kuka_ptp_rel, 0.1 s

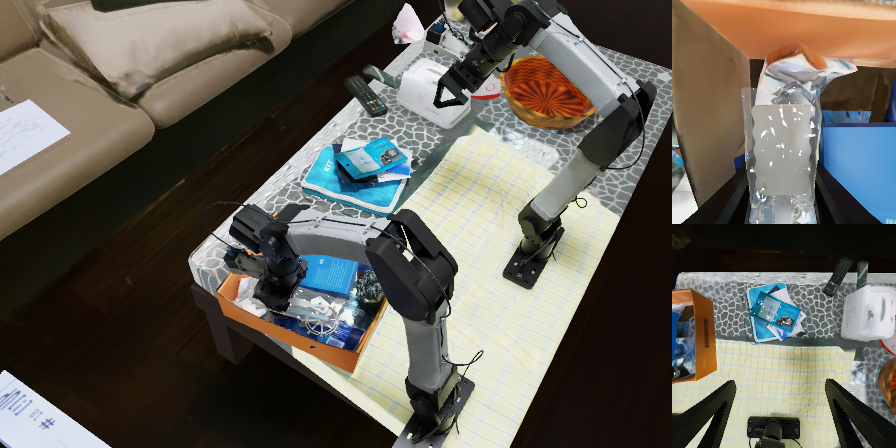R joints -11 76 96 -82 -7 -11, 278 -263 311, 49 3 -87, 4 -100 -1, 92. L joints -1 101 74 -53 2 -13, 358 219 84, 17 -4 -99, 20 -98 7, 53. Camera -95 683 1060, 37 -53 -76, -82 -57 0

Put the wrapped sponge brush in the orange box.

R: PTP_REL {A1 4.10, A2 -2.75, A3 -5.97, A4 6.25, A5 3.31, A6 -3.05}
R: GRIP(87.2)
L: PTP_REL {A1 0.09, A2 -0.26, A3 2.72, A4 -2.69, A5 0.01, A6 0.18}
L: GRIP(54.0)
